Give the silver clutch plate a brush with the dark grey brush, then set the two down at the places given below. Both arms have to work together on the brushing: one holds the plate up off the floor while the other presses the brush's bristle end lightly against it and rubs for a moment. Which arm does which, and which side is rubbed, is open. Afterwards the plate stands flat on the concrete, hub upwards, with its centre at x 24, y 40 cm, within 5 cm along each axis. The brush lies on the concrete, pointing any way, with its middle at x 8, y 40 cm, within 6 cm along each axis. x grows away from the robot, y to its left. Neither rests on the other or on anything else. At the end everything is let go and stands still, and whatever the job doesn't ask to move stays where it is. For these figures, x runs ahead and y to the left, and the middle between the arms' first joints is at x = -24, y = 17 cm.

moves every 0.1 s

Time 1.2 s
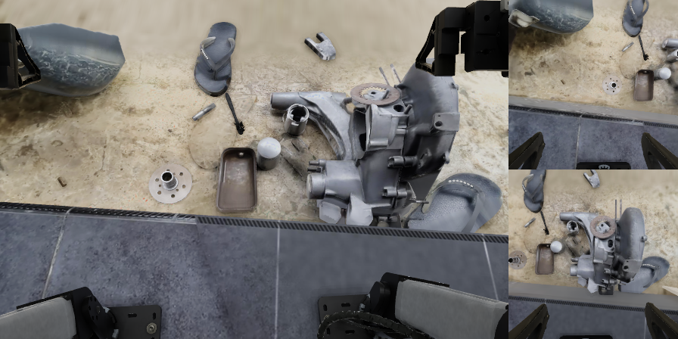C566 R560578324497589545600502503093 L424580315499590545600498506093

R492510506499499499500 L501511502501505501500
R483521512499498498500 L502522503501509502500
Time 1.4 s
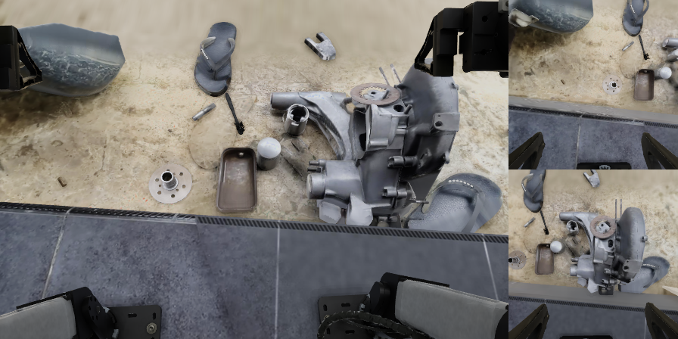C566 R559580324497589545600501504093 L424582315499590543600498505093

R476529518498497498492 L504530505502514502494
R475529522499498498492 L505527508506516501494
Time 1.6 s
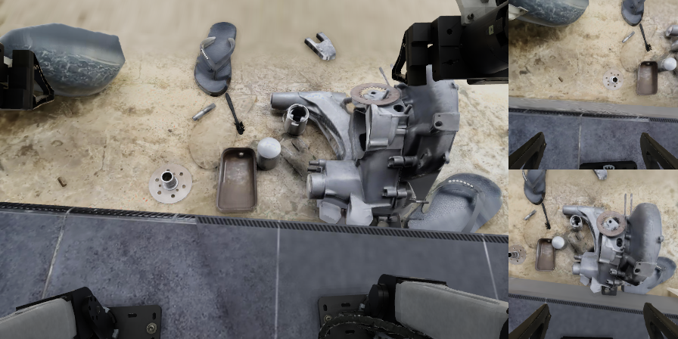C566 R554586326496591541600501508088 L424589314502591540600498499089

R478526525501500499495 L505524511509517500500
R484521522 L504515511509514500500
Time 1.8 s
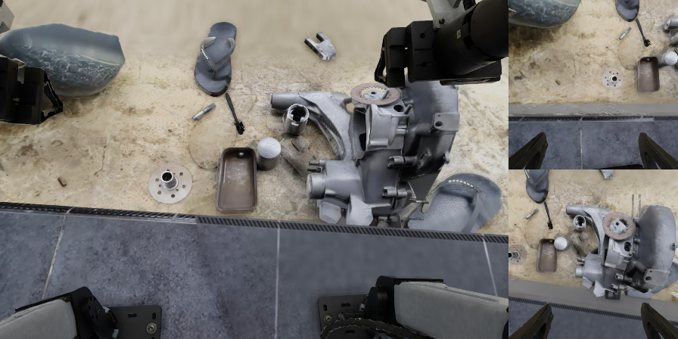C566 R550590329495591540600501510086 L425594314505591541600498492088

R483523522501501499494 L504515512509515500500
R481523523501501499494 L505517513509516500500
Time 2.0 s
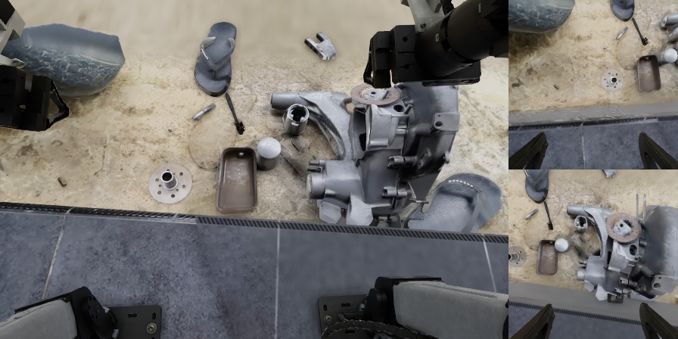C566 R548594331495591540599501510082 L425598315508590543599498486088

R476528525501499499500 L506524511508518499500
R481524521 L505517509507515499500
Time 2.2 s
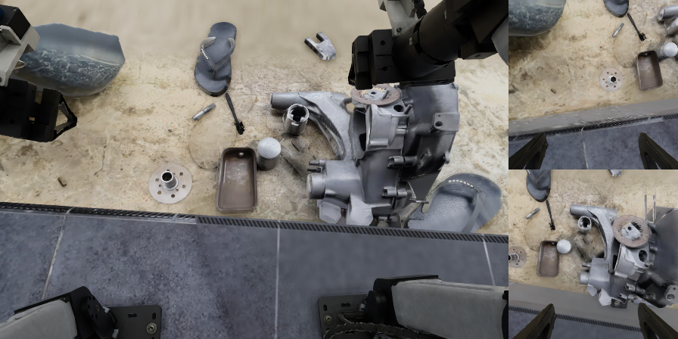C566 R543599334495592539599501512080 L425603316511590542598497479088

R482523521501500500495 L505516510508515499493
R480523522501500500495 L505518511509516499493
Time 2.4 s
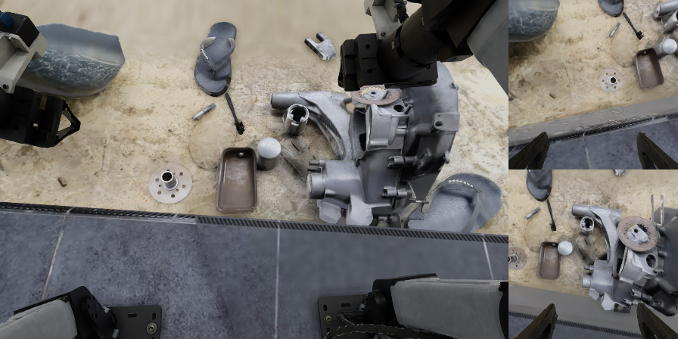C566 R541602336494592539599501513077 L426606316514589543596498473083

R475528524500499499500 L506526510508518499500
R479525519 L506520509507515499500
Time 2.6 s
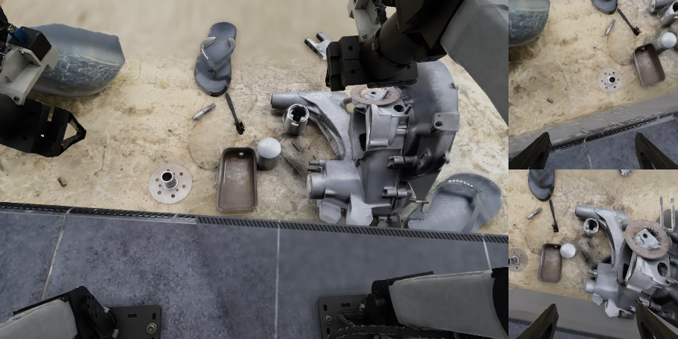C566 R537607339494593537599501514075 L426611316517589543594498466081

R480525520500500499494 L506519511507516498500
R480524521501500500494 L506522511507516498500
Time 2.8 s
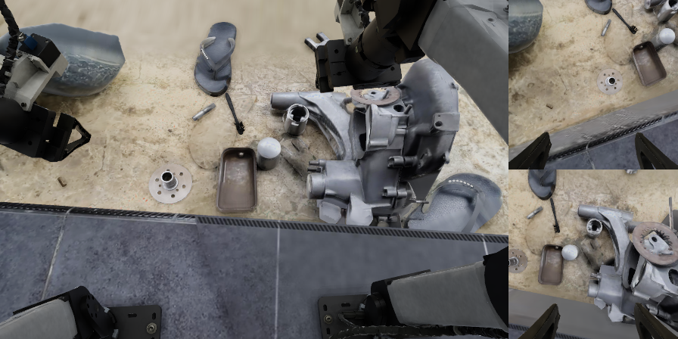C566 R534610342494593537599501515071 L427614317520588544592498460081

R476529523500499500500 L506529510506518497500
R480526518 L506523508505515497500
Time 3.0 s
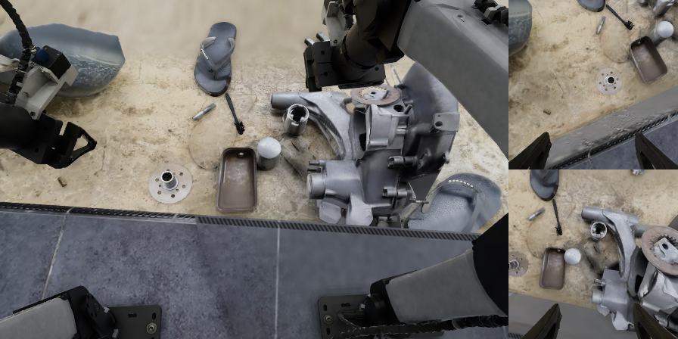C566 R530615345493593535599501516070 L427620318524587542589497454081

R479526518499499499494 L506522509506515497493
R478526519500499499494 L507523509507516497493
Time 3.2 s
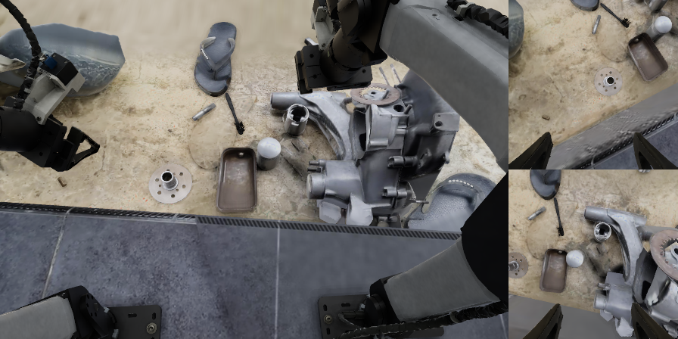C566 R527619347493594534598501517066 L427623319527587542586498448076

R474530522500498499500 L508529508506518497500
R478522520 L507523507505515497500
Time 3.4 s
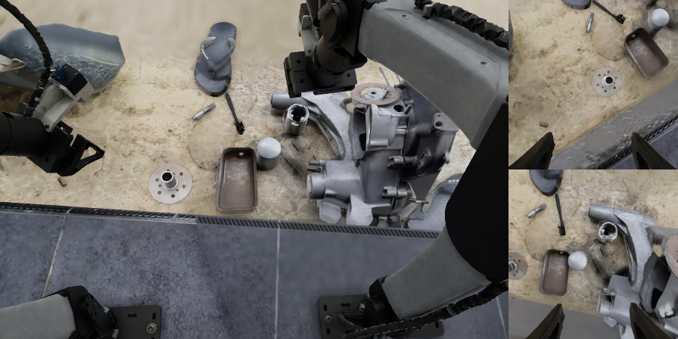C566 R523626349493595531598501519064 L428629319531586540582497442075

R478519522502499500495 L507522507506515497500
R477518525502499500495 L507522507507516497500
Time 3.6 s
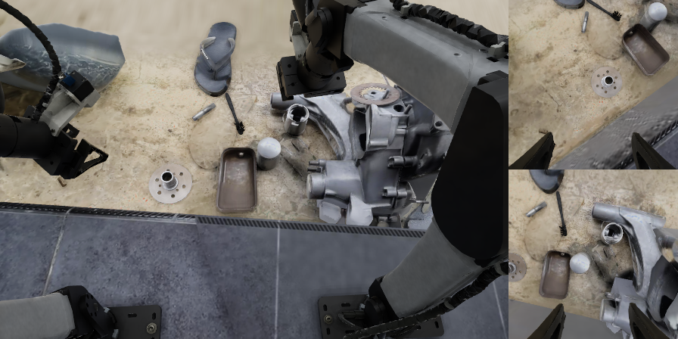C566 R520629351493595531598501520061 L428632320534586539578498437075

R473522528502498500500 L508529506506517496500
R477520522 L507524505505514496500
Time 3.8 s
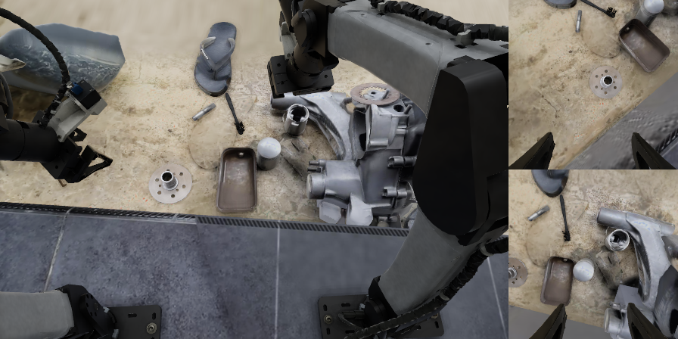C566 R516634354493595530598501522060 L429638320537585537573497432075

R478521521501499499494 L508523505505514495493
R476520522501499499494 L509523506506515495493
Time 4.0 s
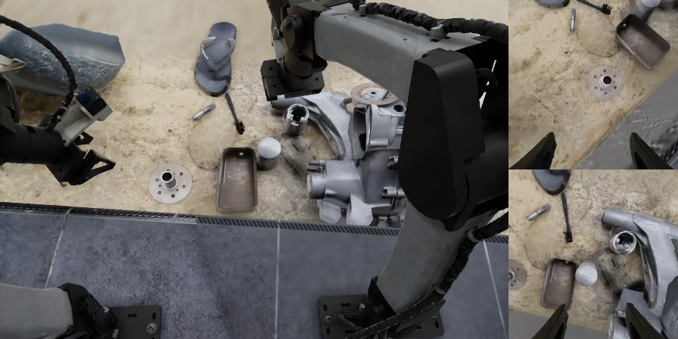C566 R513638356493595529597500522056 L429641321540584536569498427070

R472524527501498500500 L510528505505517495500
R478521520 L510524502504514495500
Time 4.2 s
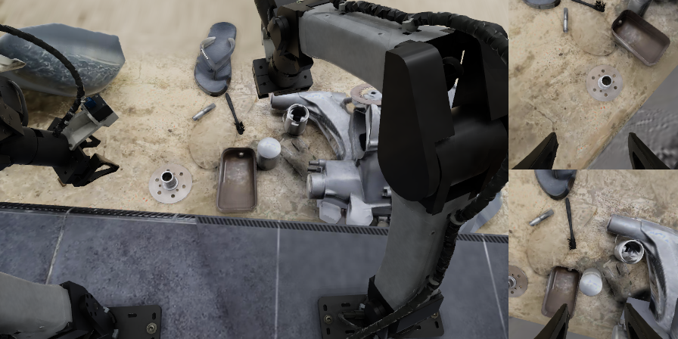C566 R509642360493595529597500524054 L430647321544584533563497423068

R479524518500498499494 L510523503504515495500
R478524519500498500494 L511523503505515495500
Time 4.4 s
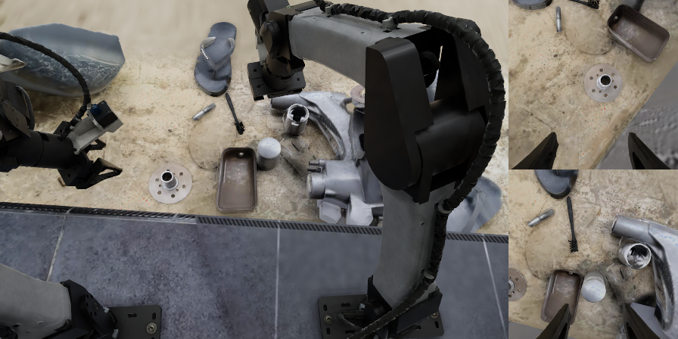C566 R507646362493596528597500525050 L430651322546583531558498419068

R473528524500497500500 L513529504504517494500
R477524518 L511521504504514495500
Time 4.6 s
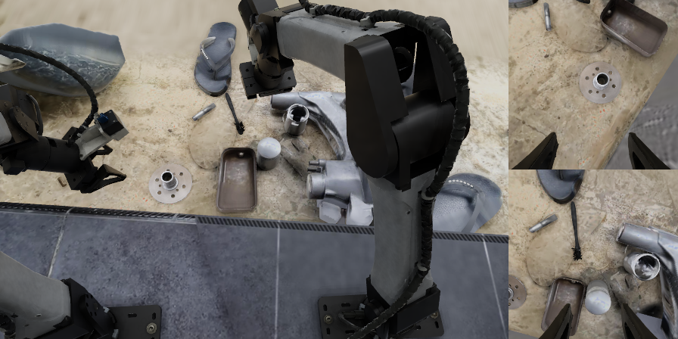C566 R503650365492596527596500526049 L431656321549583527553496415068

R478526516499498499495 L512519506505515495493
R477527517499498499495 L512518509506515495493
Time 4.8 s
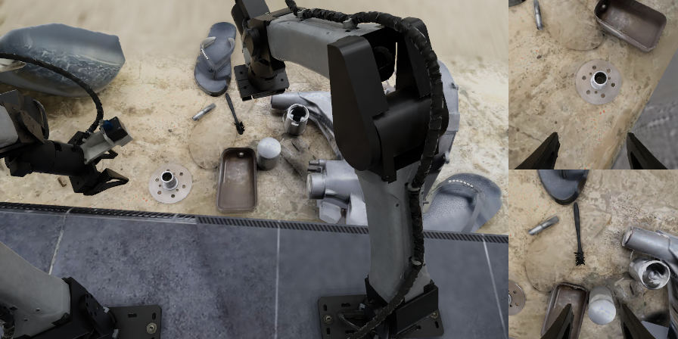C566 R500654368492596527596500527045 L432660322551582525548497412063

R474531520499497499500 L514524510506517494500
R480528513 L514520506504514494500
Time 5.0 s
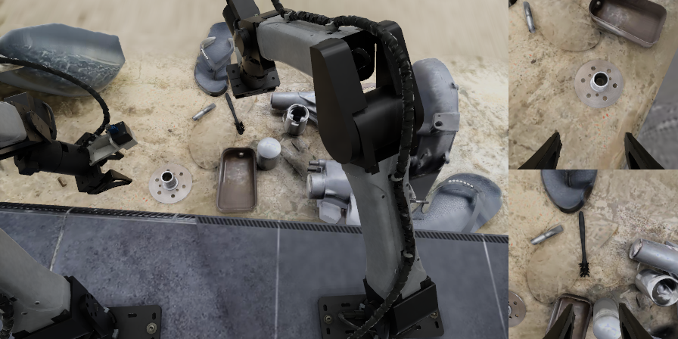C566 R496659372492596527596500529044 L433665323554582522541497409062

R483531510497498499495 L516519505504515494500
R484529510497498499495 L516517506504514494500
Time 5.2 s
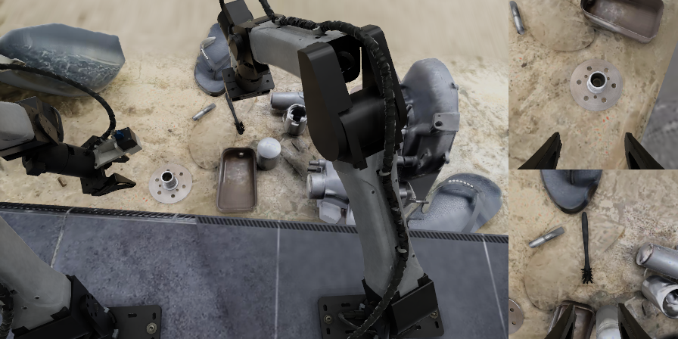C566 R494663373492596526595500530041 L434669323555581519535498406062

R483529513497498499500 L517518506504514493500
R487524505497498498500 L515513503502511493500
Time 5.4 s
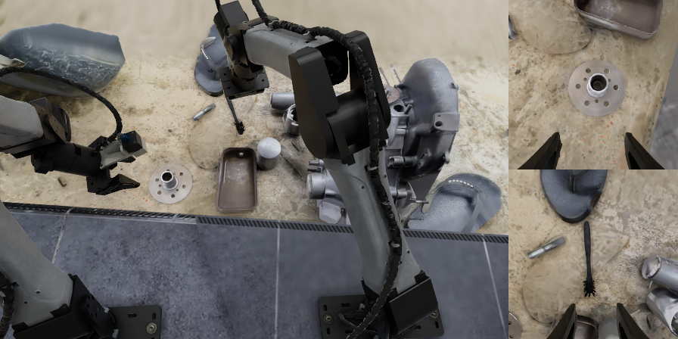C566 R492667377491596527595500530039 L435673324557580516529498404062

R490522500496498498500 L515509501502508494500
R493520498496498498500 L514506502502506494500
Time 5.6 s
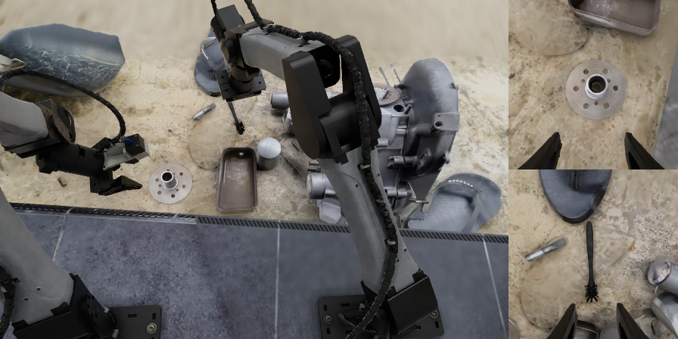C566 R490670377492596526595500531039 L436674324558580515526499403062

R493518501497498499500 L515507501501504494500
R494519500497499499500 L514507501500503494500
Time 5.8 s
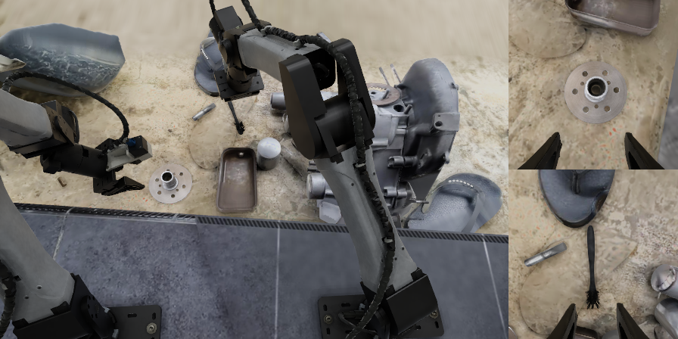C566 R489672379492596526595500531039 L437676324558580514524500403062

R495517498497499499500 L512506501500503494500
R495515498498499499500 L512504501500502494500
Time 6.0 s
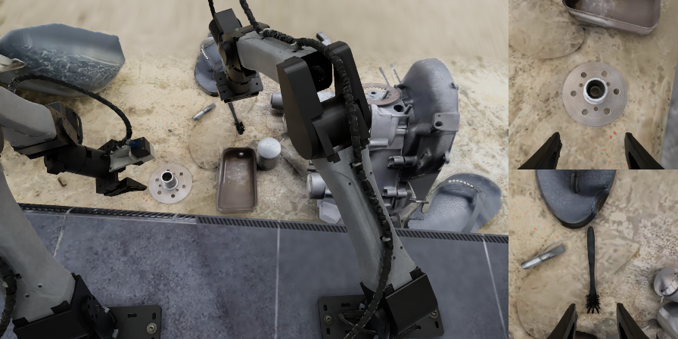C566 R489674379492596525595500531039 L438677325559580514523500403062

R496514497 L512503501500501495500
R495514498 L513503500500501495500
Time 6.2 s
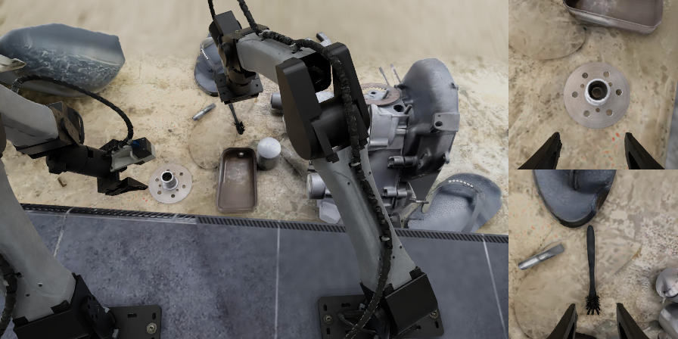C566 R489675379492597525595500531039 L438678326559580514522501402062

R494514500 L513503499499501494500
R494512500 L512503496498500494500
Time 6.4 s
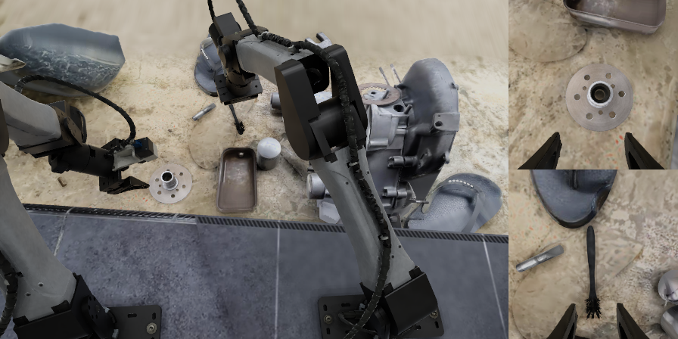C566 R489676379492597525595500531039 L439678326558580514521502402062

R495509499 L510502495497499494500
R496507498 L510500496498499494500
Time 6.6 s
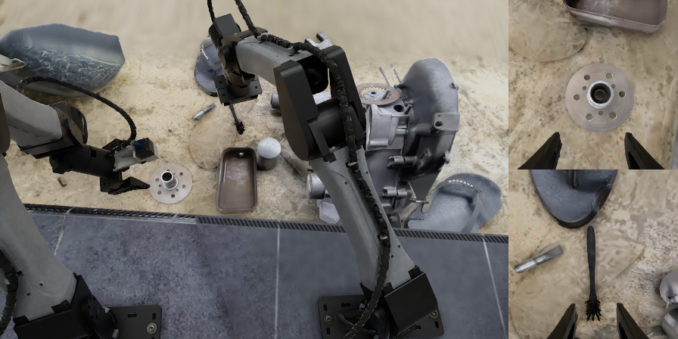C566 R489677379492597525595500531039 L439679326558580515521502402062

R496505498 L510499495497500494500
R496506497 L510499494497500494500
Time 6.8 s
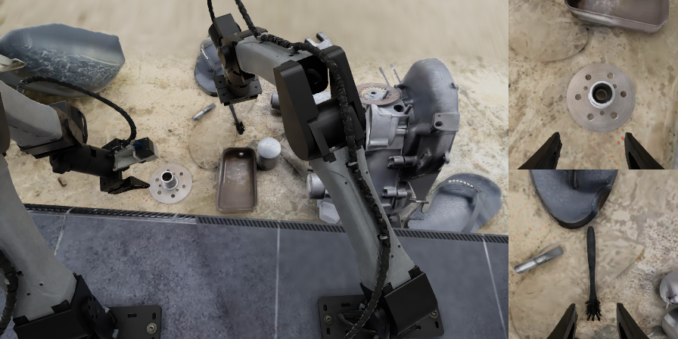C566 R489677379492597525595500531039 L439679327558580515521503402062

R496506497 L510499493497500494500
R496506498 L509500493497500494500
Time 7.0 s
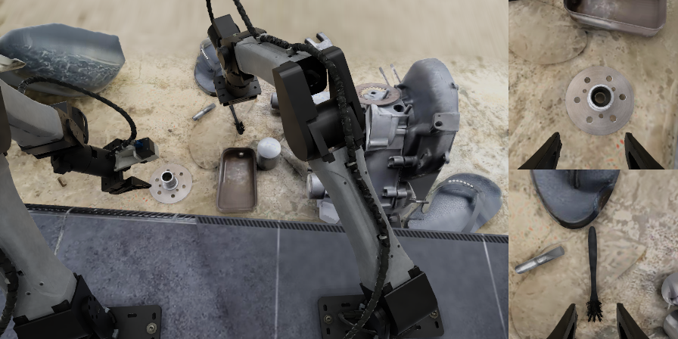C566 R488678379492597524595500531039 L440679327560579515521502402062

R498504498 L507500494497500496500
R500502498 L504500495497500497500
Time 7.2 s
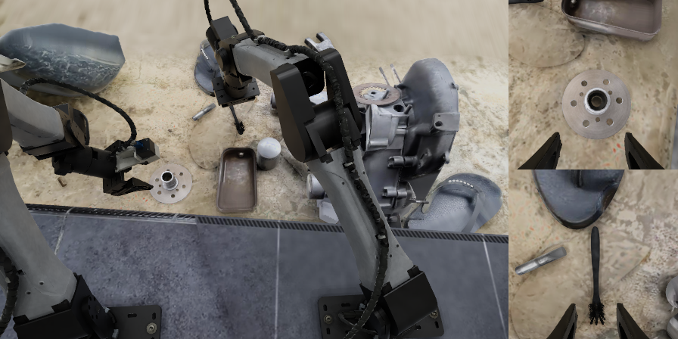C566 R488679379492597524595500532039 L441679326562577514521500402062

R501500498 L502499497
R502500499
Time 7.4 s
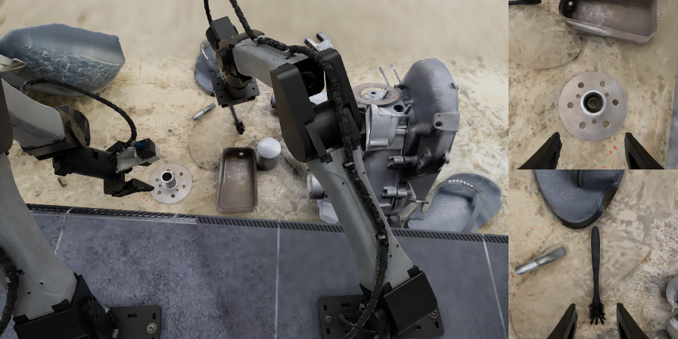C566 R488679379492597524595500532039 L442679325563577513521498402062

R502500499
L498500501
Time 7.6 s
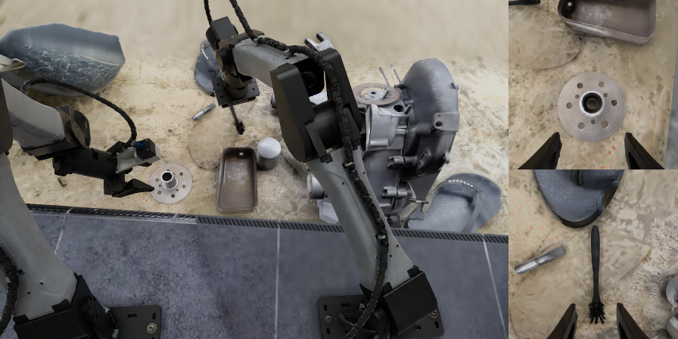C566 R488679379492597524595500532039 L442679325563577512521498402062

L498500502
L498500502
L498500502
L498500502
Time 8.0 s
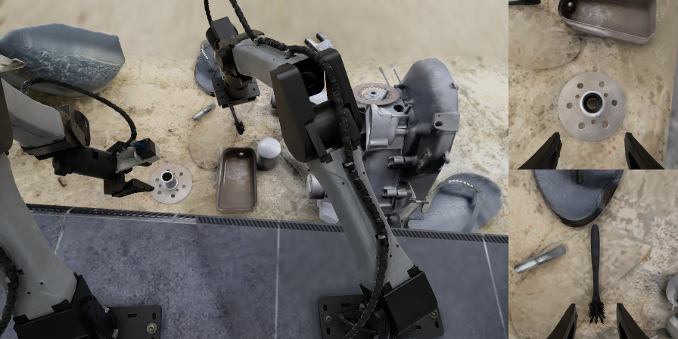C566 R488679379492597524595500532039 L442679325563577512521498402062

hold
hold
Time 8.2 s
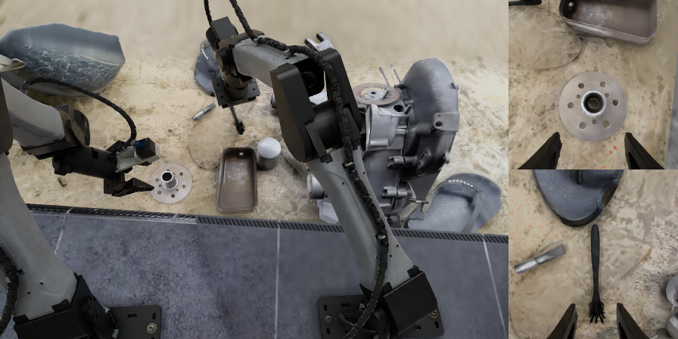C566 R488679379492597524595500532039 L442678325563577513521498402062

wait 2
R499511504 L508509501500500501495
R498521506500499500500 L514516502500500501495
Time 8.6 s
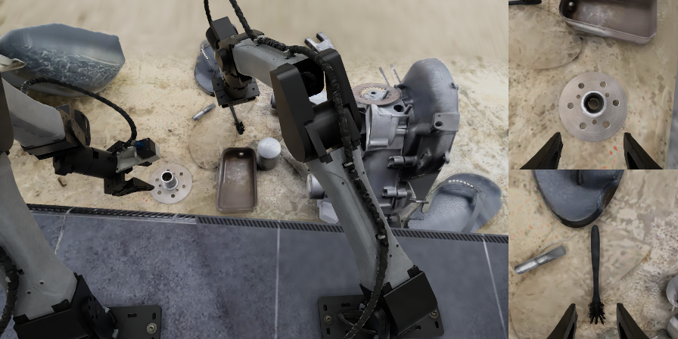C566 R487679379492597524595500532039 L442679325563577512521498402058

R498524506 L515517503
R499527504 L514517503
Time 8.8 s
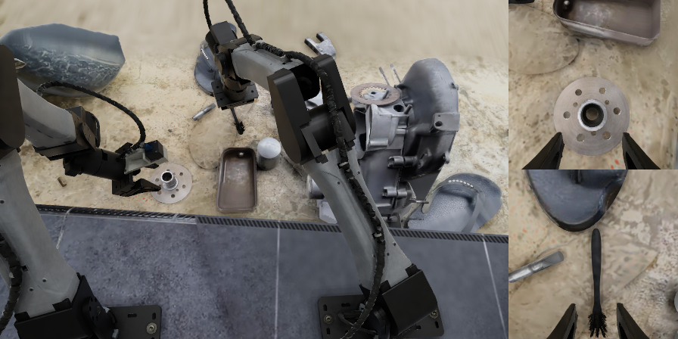C566 R487684380493597523595500532039 L445682325563577511520498402057

R499522505 L511514503
R497517508 L509514504
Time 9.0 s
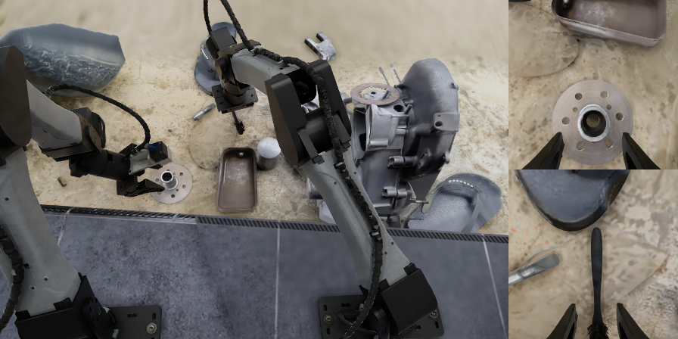C566 R487687380493597523595499532039 L447684326563577511520498402057

R497513507 L509512502
R498512505 L508511502
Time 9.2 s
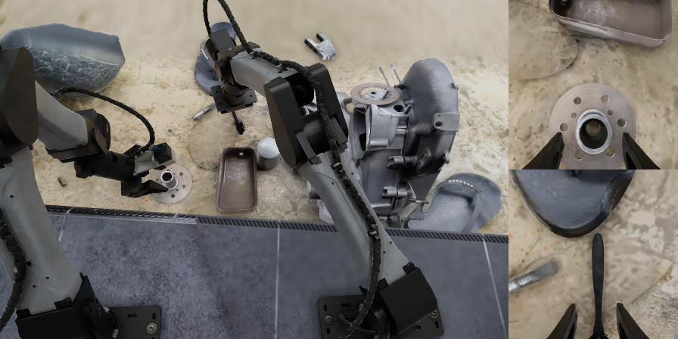C566 R486689382492597524595500532039 L448686327563577511521498402057

R500509503 L505507501
R501510501 L505507500
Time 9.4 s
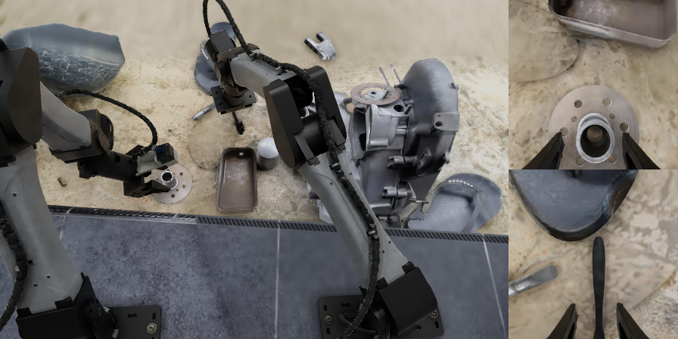C566 R486690382492597524595500532039 L449687327563577512521498402057

R500510502 L505507500
R500511502 L506508499
